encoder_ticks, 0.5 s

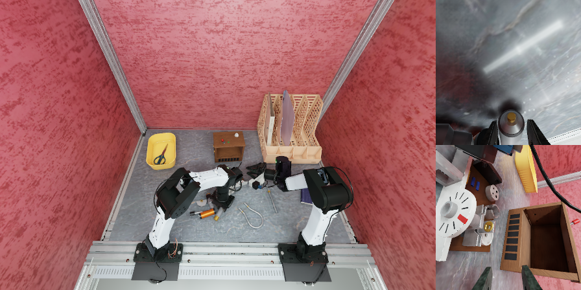R joints 10 109 40 37 -51 -101, 375 -109 72, 40 85 -34, 37 19 91, 31. L joints -49 117 79 -63 12 -17, 187 37 21, -28 0 -96, -50 -86 14, 32. Camera -119 63 891, 63 -1 -77, 0 -100 1
2162,3292,2504,2470,1472,897,31,1494,3382,2948,1335,2184,1858,32

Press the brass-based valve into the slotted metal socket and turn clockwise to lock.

2162,3292,2504,2470,1472,897,30,1494,3380,2935,1345,2184,1858,16
